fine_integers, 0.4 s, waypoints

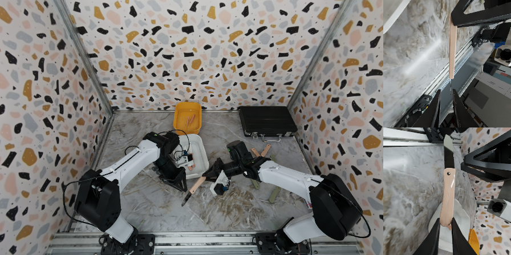R 228 -7 131, -1 83 -56, 44 50 74, 21. L 164 92 160, -39 -49 -78, -40 -67 63, 22. Camera -126 67 871, 65 -1 -76, -1 -100 1
22768,-749,13092,-5804,-25309,-13441,2106,16446,9232,16039,23870,-7035,-3344,2188

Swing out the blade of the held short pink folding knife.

22897,-683,13191,-5975,-25363,-13483,0,18038,10516,20124,23360,-5116,546,2208
